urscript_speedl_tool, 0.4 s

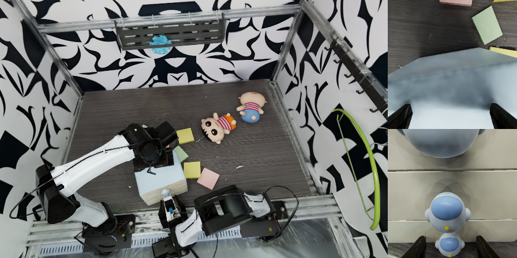R -120 880 228, -34 25 91, 94 1 35, 54. L -160 735 329, -3 99 16, 98 0 18, 88. Camera 909, -2 83 55, 100 2 0

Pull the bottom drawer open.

speedl(in_tool([-0.001, 0.001, 0.001, 0.01, 0.02, 0.00]), a=5) # right
rq_move(101) # right
speedl(in_tool([-0.012, -0.001, 0.019, 0.00, 0.00, 0.00]), a=5) # left
rq_move(0) # left
